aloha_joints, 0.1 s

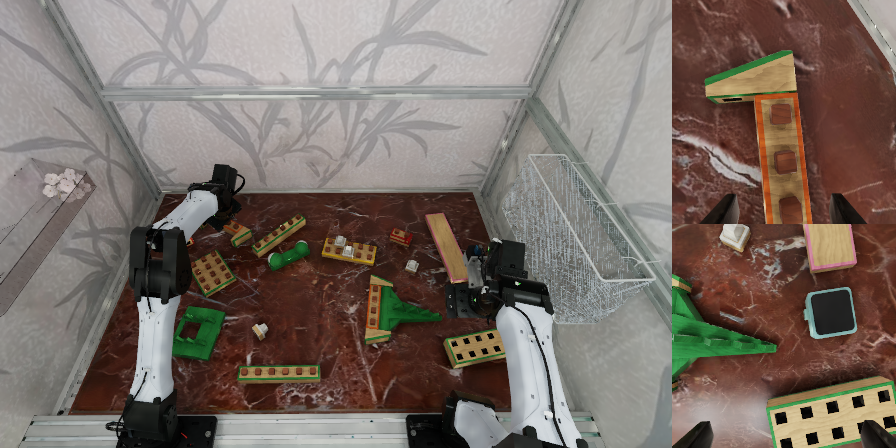R joints -14 59 52 -59 -5 -12, 230 -347 171, 42 -1 -91, -1 -100 1, 82. L joints -6 140 120 -43 -20 -58, 580 301 64, 45 30 -84, 78 -59 21, 52. Camera -130 -57 876, 64 0 -77, 0 -100 -1
[-0.104, 2.451, 2.096, -0.759, -0.352, -1.012, 0.56, -0.244, 1.026, 0.905, -1.023, -0.087, -0.215, 0.87]

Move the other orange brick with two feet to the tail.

[-0.098, 2.480, 2.067, -0.690, -0.352, -1.007, 0.54, -0.244, 1.026, 0.905, -1.023, -0.087, -0.215, 0.88]
